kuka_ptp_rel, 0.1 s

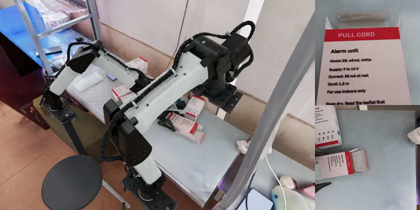R joints -13 77 97 -83 -7 -11, 278 -352 300, 46 2 -89, 1 -100 -2, 94. L joints -54 134 94 -2 22 19, 303 -210 36, 10 -77 -63, -99 -13 1, 82. Camera -179 -510 750, 51 45 -73, 66 -75 0

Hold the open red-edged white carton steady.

L: PTP_REL {A1 0.02, A2 0.10, A3 -0.03, A4 0.11, A5 0.09, A6 0.00}
L: GRIP(81.0)
